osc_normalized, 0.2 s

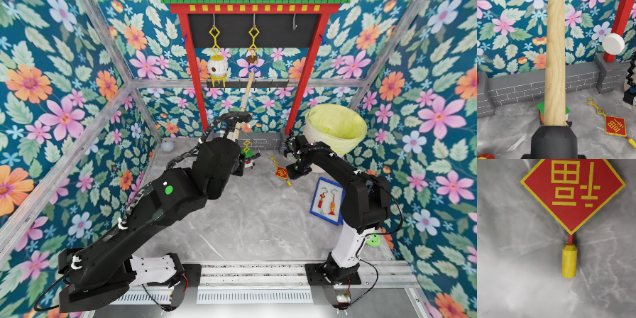R 398 -218 100, 16 1 -99, 39 -92 5, 33. L 286 75 434, 91 -24 -34, -25 -97 1, 24. Camera -46 62 799, 62 0 -78, 0 -100 0

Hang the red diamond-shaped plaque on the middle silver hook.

[0.039, -0.031, -0.009, -0.004, 0.010, -0.025, 0.25, -0.002, -0.003, 0.002, 0.000, 0.000, 0.000, 1.00]
